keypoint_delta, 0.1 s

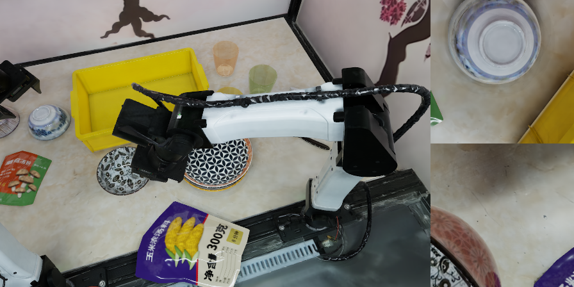R -142 575 250, -43 90 0, 89 42 -15, 4. L -462 540 425, -5 97 25, 61 -17 77, 75. Camera 711, 0 87 50, 100 0 0

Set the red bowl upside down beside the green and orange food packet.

R521483512454463487440467486 L517498466523455548532505549
